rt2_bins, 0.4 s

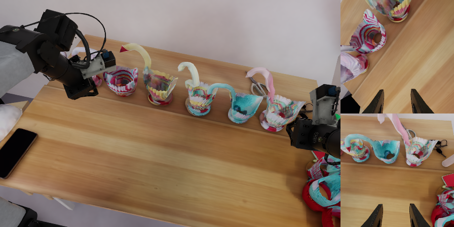R 349 -318 261, 66 6 -75, 9 -100 0, 39. L 377 250 215, 41 -23 -88, -76 -62 -19, 39. Camera -3 -1 715, 57 2 -82, 18 -98 10

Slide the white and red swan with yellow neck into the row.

0 128 128 128 128 128 128 144 117 131 138 124 127 138 144
